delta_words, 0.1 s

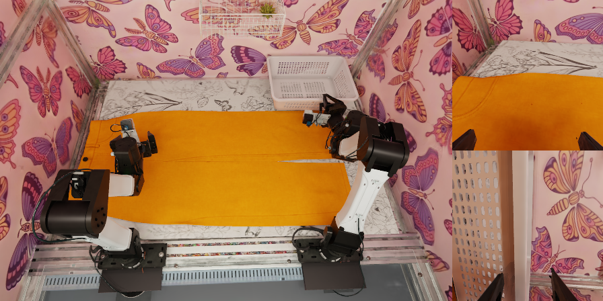R 391 766 663, -20 7 98, -1 -100 7, 47. L -312 775 499, -23 35 91, 97 6 23, 92. Camera 871, 1 87 50, 100 -1 0

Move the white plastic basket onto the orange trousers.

R left 6 down 9 away 6 tipnear 2 tipleft 1 close 1
